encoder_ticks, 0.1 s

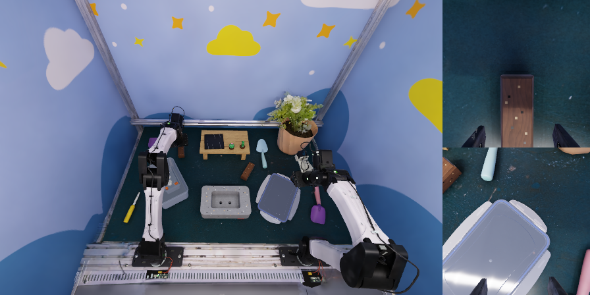R joints -4 67 56 -50 -7 -12, 287 -302 163, 49 8 -87, 17 -99 1, 48. L joints -3 138 123 -52 -5 -10, 562 283 63, 39 6 -92, 16 -99 1, 56. Camera -121 65 880, 63 -2 -78, -1 -100 2
2006,2811,2683,1481,1964,1910,48,2010,3622,3452,1460,1994,1929,56

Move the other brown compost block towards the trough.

2006,2811,2683,1481,1964,1910,48,2009,3618,3444,1467,1995,1926,56
